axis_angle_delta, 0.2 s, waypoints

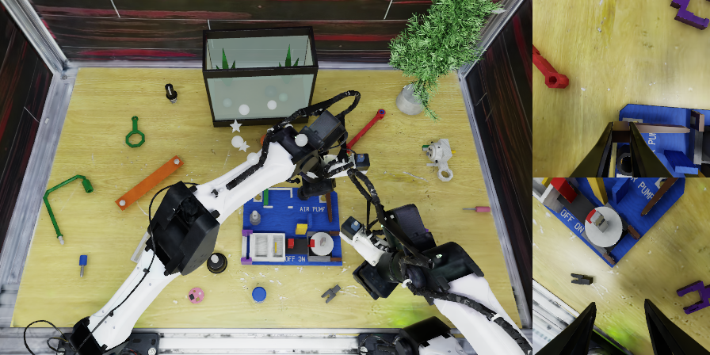R 160 -225 76, 19 19 -96, 70 -71 -1, 63. L 361 -160 46, 5 -46 -89, -100 -6 -3, 19. Camera 4 -5 857, 42 -1 -91, 0 -100 1

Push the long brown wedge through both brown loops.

right position: -0.1 0.0 0.0; rotation: -0.67 -0.49 -0.56 0.3; gripper: 6.3
left position: -1.0 -1.2 -1.0; rotation: -0.43 0.08 -0.90 4.5; gripper: 0.5
